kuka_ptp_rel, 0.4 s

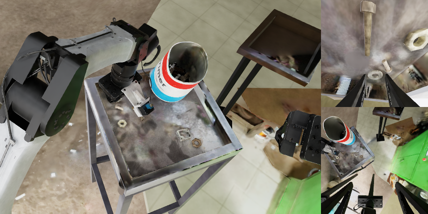R joints -12 76 97 -84 -7 -11, 272 -267 310, 48 2 -87, 1 -100 -2, 95. L joints -18 135 109 -63 -8 102, 446 111 14, 7 12 -99, -87 50 0, 43. Camera -3 -3 694, 56 -2 -83, 23 -96 18

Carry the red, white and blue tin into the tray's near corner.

L: PTP_REL {A1 0.16, A2 -1.53, A3 6.09, A4 -7.37, A5 0.47, A6 -0.45}
L: GRIP(44.0)
